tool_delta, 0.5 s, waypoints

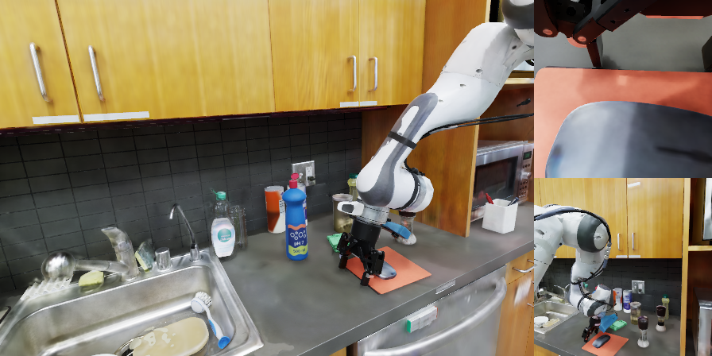R 204 438 645, -32 94 -13, -37 1 93, 87. Camera 441, -2 21 98, 100 8 0

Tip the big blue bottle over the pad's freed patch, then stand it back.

R561533336481513544499
